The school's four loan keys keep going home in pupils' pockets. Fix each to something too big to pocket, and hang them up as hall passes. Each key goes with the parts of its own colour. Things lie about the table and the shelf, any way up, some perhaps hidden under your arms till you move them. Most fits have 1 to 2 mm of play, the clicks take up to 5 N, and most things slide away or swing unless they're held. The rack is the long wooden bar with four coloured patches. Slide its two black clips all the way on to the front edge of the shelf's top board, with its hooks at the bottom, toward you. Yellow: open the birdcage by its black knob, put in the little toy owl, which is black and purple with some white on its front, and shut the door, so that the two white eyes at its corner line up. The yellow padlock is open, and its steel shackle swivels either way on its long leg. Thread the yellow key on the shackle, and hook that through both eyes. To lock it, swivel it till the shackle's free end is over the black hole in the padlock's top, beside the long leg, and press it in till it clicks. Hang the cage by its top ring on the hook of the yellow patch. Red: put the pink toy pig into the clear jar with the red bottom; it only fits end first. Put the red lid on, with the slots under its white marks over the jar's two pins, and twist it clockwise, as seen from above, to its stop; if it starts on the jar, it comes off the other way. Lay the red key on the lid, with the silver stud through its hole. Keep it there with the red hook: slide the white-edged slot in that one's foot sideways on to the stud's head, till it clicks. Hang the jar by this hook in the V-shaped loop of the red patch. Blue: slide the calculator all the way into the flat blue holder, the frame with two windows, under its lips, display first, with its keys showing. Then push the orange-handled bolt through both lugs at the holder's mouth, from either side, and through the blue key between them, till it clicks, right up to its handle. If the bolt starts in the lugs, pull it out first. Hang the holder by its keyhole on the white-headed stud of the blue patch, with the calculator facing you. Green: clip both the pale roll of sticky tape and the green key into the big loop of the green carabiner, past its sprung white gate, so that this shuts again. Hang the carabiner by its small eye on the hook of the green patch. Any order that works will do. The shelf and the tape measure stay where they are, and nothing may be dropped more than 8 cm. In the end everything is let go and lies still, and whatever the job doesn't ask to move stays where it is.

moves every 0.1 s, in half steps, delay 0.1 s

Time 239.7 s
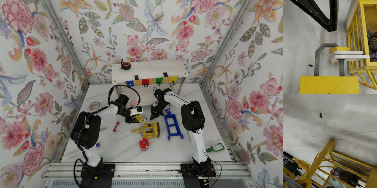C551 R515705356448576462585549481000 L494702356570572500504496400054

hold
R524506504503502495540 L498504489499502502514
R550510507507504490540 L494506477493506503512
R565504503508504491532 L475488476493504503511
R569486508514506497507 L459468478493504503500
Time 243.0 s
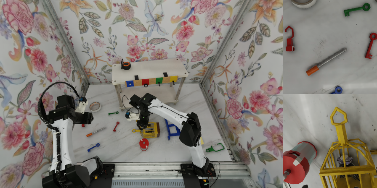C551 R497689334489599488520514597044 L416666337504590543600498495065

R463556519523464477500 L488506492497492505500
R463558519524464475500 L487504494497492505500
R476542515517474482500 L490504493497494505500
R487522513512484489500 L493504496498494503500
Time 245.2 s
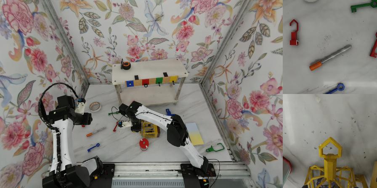C551 R490703336505600501497499600044 L415667335500591540600500500065

R489524505503500507500
R492516504503500507500
R497516501
R501518498
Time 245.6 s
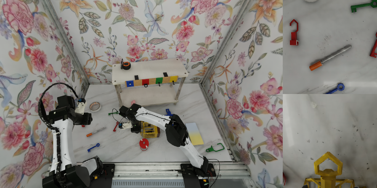C551 R490708337505600501497499600044 L415667335500591540600500500065

R499512497
R498508499501500503500
R498506499
R498504499
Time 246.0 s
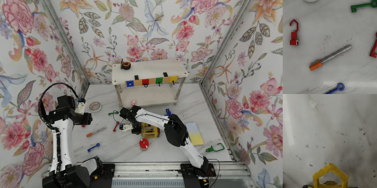C551 R490712336505600501497499600044 L415667335500591540600500500065

R499504497
hold
hold
hold
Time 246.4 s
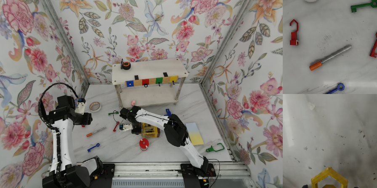C551 R490712336505600501497499600044 L415667335500591540600500500065

hold
R501496498
R500492500
R497492501
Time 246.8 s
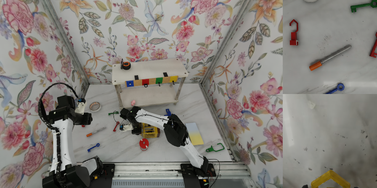C551 R490713336505600501497499600044 L415667335500591540600500500065

R498492499
R498490499
R498490499
R497490501
R497490501
R498490499
R498492499
R498496499
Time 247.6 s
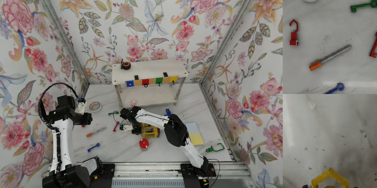C551 R490713336505600501497499600044 L415667335500591541600500500065

hold
hold
hold
R500502500500500500460
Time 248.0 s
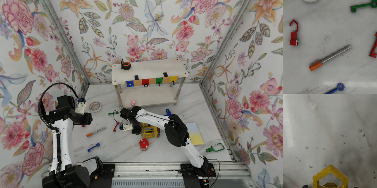C551 R490712336504600501497499600044 L415667335500591541600500500065

R502502501500500500460
R500502500500500500475
R500502500500500500486
R500502500500500500485
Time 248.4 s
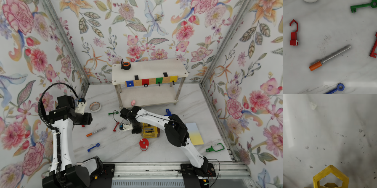C551 R490712336504600501497499600015 L415667335500591541600500500065

R502502501500500500485
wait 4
R495478504502502501490
R489454509504506505490
R493428517513514516490
R502408526521522523490
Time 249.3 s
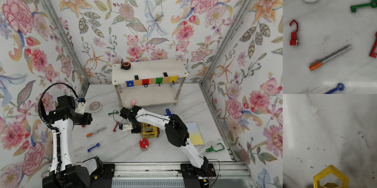C551 R488710337500600502498498600015 L415667335500591541600500500065

R533400522527530525490
R552394523531536530490
R558396524534540532490
R556404528537542532490
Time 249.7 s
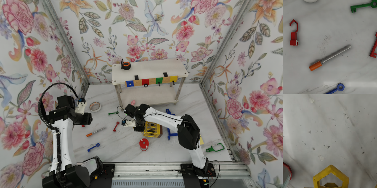C551 R494699336490599509510492599015 L415667335500591541600500500065

R550410533538542533490
R546412535540542534490
R546412540541542537490
R543406543542542538490
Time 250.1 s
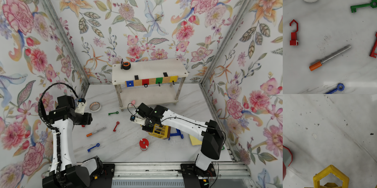C551 R505687336479595523528483594015 L415667335500591541600500500065

R542404549543542540490
R539402553543542540490
R538404559544542542490
R536402565543542543490
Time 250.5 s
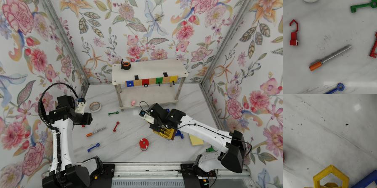C551 R515677337470586540547477585015 L415667335500591541600500500065

R537404570545540544490
R538402576545540544490
R541404583546540543490
R541402587546540543490
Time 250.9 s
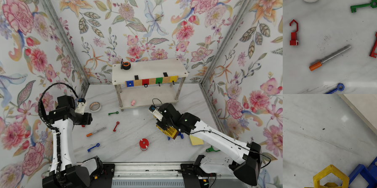C551 R524670342466575556564475572015 L415667335500591541600500500065

R542402595546540543490
R544402596548540544490
R525410579542530535490
R523404580545530537490
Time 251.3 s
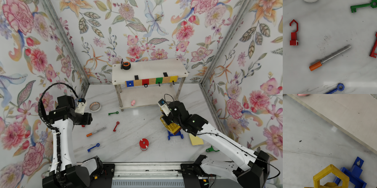C551 R534665352469564570579477557015 L415667335500591541600500500065

R526394587547532541490
R521398577547528538490
R531390583548532539490
R533384584552532541490
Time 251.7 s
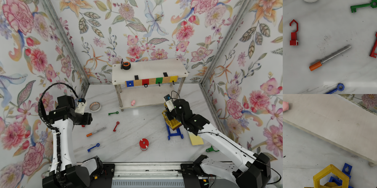C551 R540663359472556578587480545015 L415667335500591541600500500065

R525388574549526538490
R528386574549528538490
R522386568548526537490
R522386568548526537490
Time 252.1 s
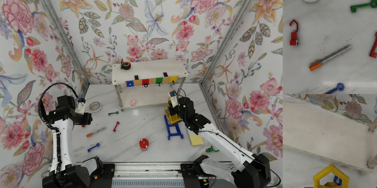C551 R545659366477545586593486533015 L415667335500591541600500500065

R520396561546522533490
R520404557542520528490
R517410550538518525490
R517410547537518524490
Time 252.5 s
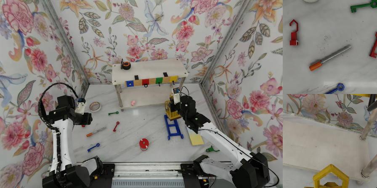C551 R548655371480538590596491525015 L415667335500591541600500500065

R516410544538518523490
R515410543538516523490
R515412543536516522490
R516412542536516522490
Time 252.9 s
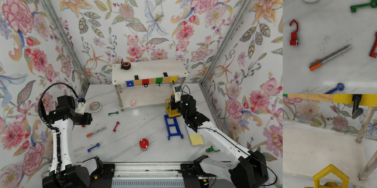C551 R550654374483534592598494521015 L415667335500591541600500500065

R513414538536514519490
R509412533536512519490
R507412529534510518490
R504416527534510518490
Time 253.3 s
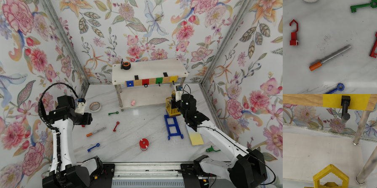C551 R552654376484533593598495518015 L415667335500591541600500500065

R504418527532510517490
R504418527533510515490
R503420524532508514490
R499424519530506513490
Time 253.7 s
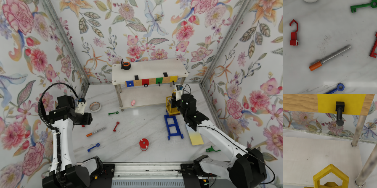C551 R552653377486530594599496516015 L415667335500591541600500500065

R498428513526504512490
R497438512522502510490
R496448509519500508490
R496464507513498506490
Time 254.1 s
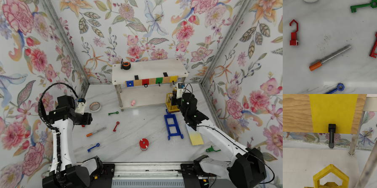C551 R553647379488522597599499513015 L415667335500591541600500500065

R496482502508498503490
R496494499
hold
R498504499
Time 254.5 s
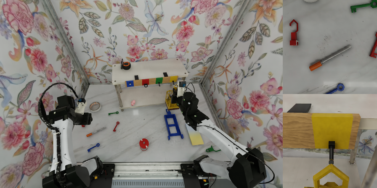C551 R553643379488517598599500512015 L415667335500591541600500500065

R498504499
R498506499
R497504498
R498504499
R498504499
R500504500
R500504500
R500504500
R498504499
R500504500
R498504506
R498504513
R496502517502498501490
R497498519
R498490518506500502490
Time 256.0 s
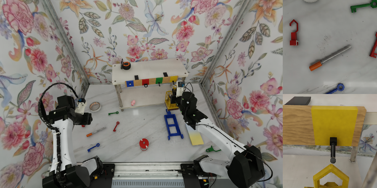C551 R552646381487520597599500513015 L415667335500591541600500500065

R497484519508500503490
R497480515508500503490
R501476510508500503490
R501476506508500503490
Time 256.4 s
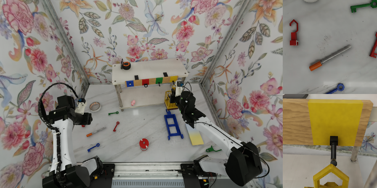C551 R552647383487520597599500513015 L415667335500591541600500500065

R502476504508500503490
R501476503508500503490
R501478503508500503490
R501480503506500502490
R501484503
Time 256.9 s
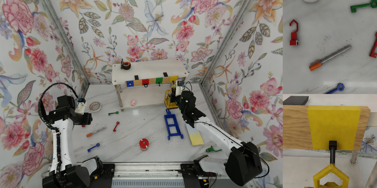C551 R552645383487518598599500513015 L415667335500591541600500500065

R500492500
R500498500
hold
hold
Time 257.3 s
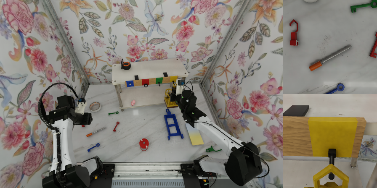C551 R552644384487516598599501513015 L415667335500591541600500500065

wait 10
R499504504502500501490
R497504508
R497506512
R496510517
R498512518
R498508518
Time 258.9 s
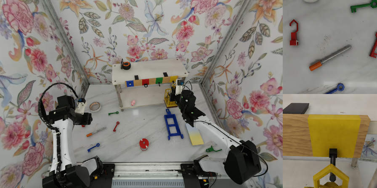C551 R552645385487517598599500513015 L415667335500591541600500500065

R499504516
R499504516
R498506513
R499510512
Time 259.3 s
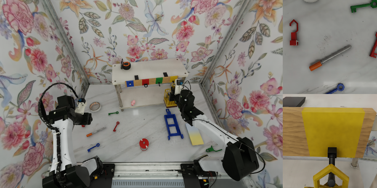C551 R552647387487517598599501513015 L415667335500591541600500500065

R499514509
R498518506
R499522504
R500524500
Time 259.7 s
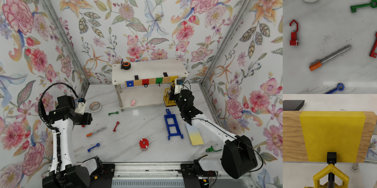C551 R551647388487515598599501513015 L415667335500591541600500500065

R500522500
R500520500
R500518500
R500518500
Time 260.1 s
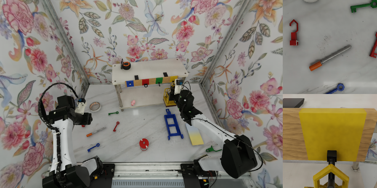C551 R551647388487515598599501513015 L415667335500591541600500500065

R500518500
R500514500
R500506500
hold
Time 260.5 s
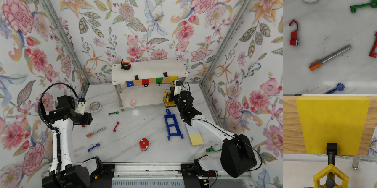C551 R551649388487515598599501513015 L415667335500591541600500500065

hold
hold
R503506499497500498514 L525508491492494497522
R504510498494502498514 L554516480485488497522
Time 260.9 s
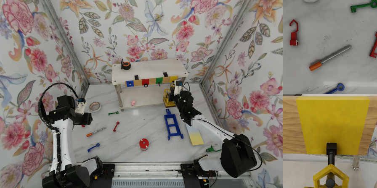C551 R551649388487515598599501513015 L415667336500591541600500501071

R506514499492502497512 L575524470476480496512
R508518481491502496500 L577530460472472496500
R509520465489502495500 L570532455469466496500
R513522448486502496500 L566534455469464499500
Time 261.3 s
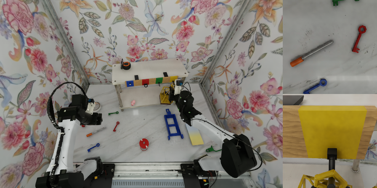C551 R551648388487513598599501513027 L429669334503594534600497501087

R513526456484502494500 L540528464476468501500
R511542454478504493500 L540530469476474501500
R512562453473504490500 L546528471474480502500
R513578444467506488500 L566530469473488501500
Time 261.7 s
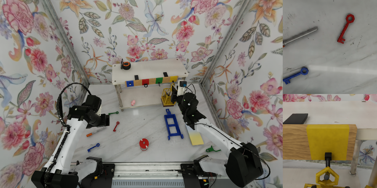C551 R553642382487508599599502513027 L440671330503597525599494510087

R515574452469506489500 L551524474477488502500
R515558448469508489540 L548520474479486503500
R517554442467508488540 L555518474479488503500
R519552431467510488532 L571518473476492503500
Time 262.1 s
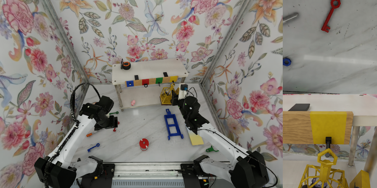C551 R554643376488511599599501512055 L451676327504599515599494512087

R519554443469508489512 L555512479482492502500
R521546439470510487507 L555508479480490501500
R520540434470512487500 L560508475480490501500
R519524421473512487500 L574512472476492501500
